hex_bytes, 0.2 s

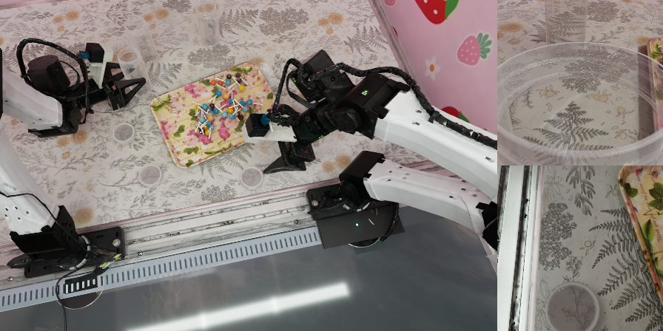R 37 589 258, -68 72 -14, -21 0 98, 76. L -277 652 492, 78 21 60, 62 -7 -78, 54. Camera 710, 1 93 36, 100 -1 0

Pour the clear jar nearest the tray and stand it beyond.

8008008008008008003288058077FE7FC7F87F3952
